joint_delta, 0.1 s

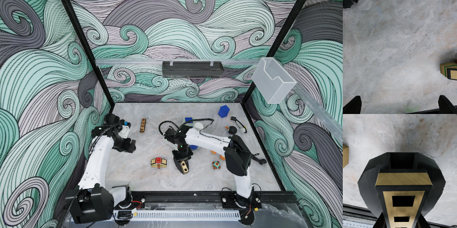R joints 55 116 94 -75 -8 33, 183 0 76, -18 -3 -98, 35 -94 -4, 31. L joints 7 69 65 -73 4 16, 228 313 170, 24 -5 -97, -17 -99 1, 94. Camera -138 68 869, 66 -1 -75, 0 -100 0

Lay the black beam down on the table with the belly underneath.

R500514497472495504469 L500500500500500501499
